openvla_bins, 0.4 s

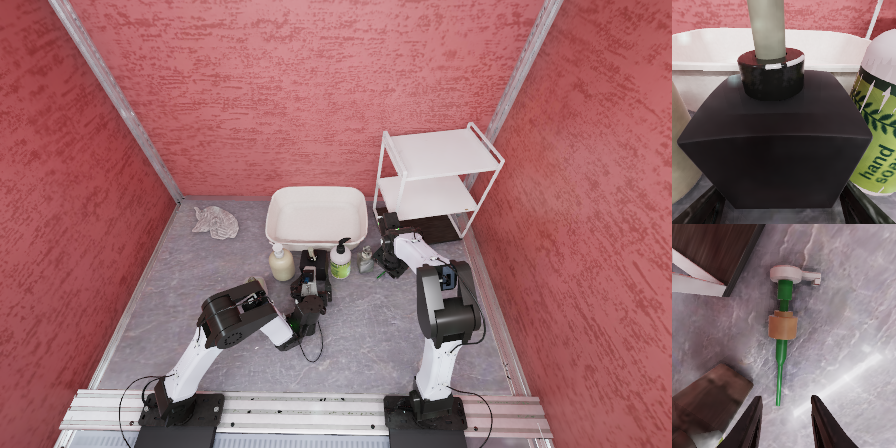R 173 143 968, 6 43 90, 70 63 -34, 36. L -72 178 979, 7 -63 77, 100 2 -8, 81. Camera 898, 0 -64 -77

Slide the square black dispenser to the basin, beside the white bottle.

128 128 128 128 127 128 100 128 128 128 128 128 128 110
